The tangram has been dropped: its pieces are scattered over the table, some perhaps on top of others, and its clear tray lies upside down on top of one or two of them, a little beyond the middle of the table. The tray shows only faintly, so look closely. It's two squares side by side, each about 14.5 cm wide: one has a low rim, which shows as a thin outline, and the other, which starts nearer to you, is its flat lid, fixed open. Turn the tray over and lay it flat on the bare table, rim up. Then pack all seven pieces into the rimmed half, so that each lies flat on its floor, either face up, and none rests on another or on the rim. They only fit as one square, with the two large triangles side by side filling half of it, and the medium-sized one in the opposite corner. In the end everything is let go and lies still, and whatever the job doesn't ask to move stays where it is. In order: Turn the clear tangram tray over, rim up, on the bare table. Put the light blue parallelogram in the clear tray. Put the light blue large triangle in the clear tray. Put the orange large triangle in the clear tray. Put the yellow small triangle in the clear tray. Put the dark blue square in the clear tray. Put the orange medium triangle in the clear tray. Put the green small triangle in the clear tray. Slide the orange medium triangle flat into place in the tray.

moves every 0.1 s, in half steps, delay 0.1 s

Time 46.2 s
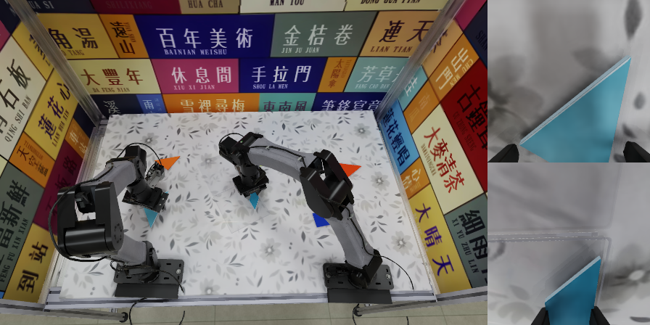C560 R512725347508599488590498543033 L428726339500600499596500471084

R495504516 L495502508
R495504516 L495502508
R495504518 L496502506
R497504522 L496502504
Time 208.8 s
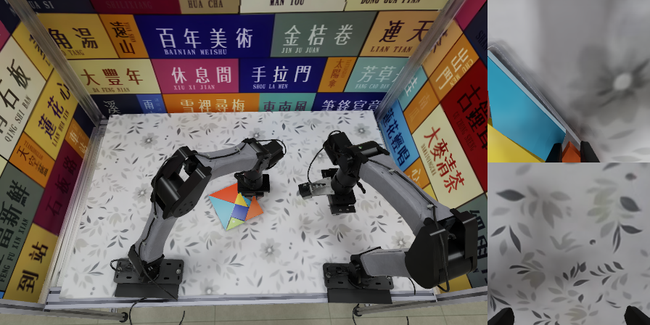C560 R571702333498600500495500600092 L515725345507599488600493501016

L509496511515500491500
L509498511512500495500
L507498510512498495500
L509496509512500495500
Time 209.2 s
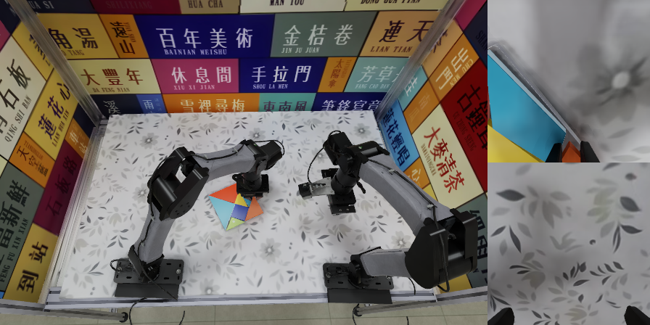C560 R571702333498600500495500600092 L515725345509599490600492501016

L507498510510498497500
L505498512510498499500
L505498510508498499500
L503498508506500498500
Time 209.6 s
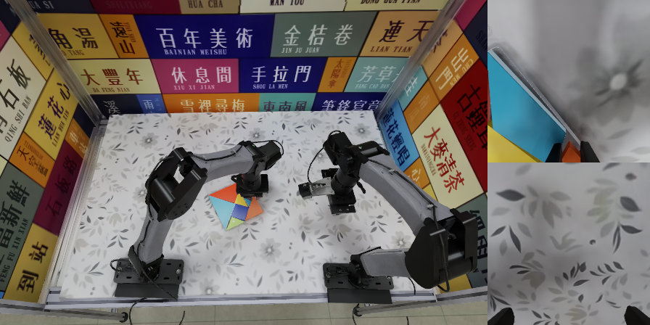C560 R571702333498600500495500600092 L515725346510599492600490501016

L504498506
hold
hold
hold
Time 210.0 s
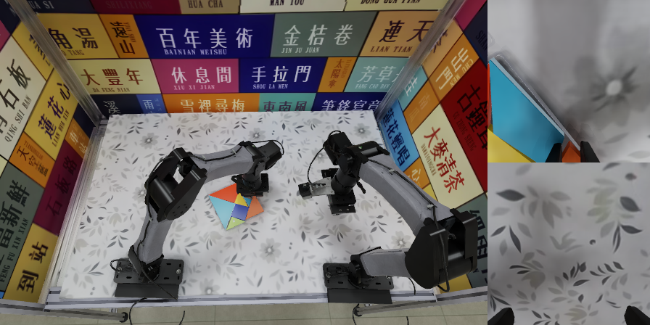C560 R571702333498600500495500600092 L515725347510599495600490501016

hold
L500496498
L500496498
L502496498
L504496498
L508496499
L510496499
L510496499
L510496499
L510496499
L510496499
L510496501
L506498500
L500504498
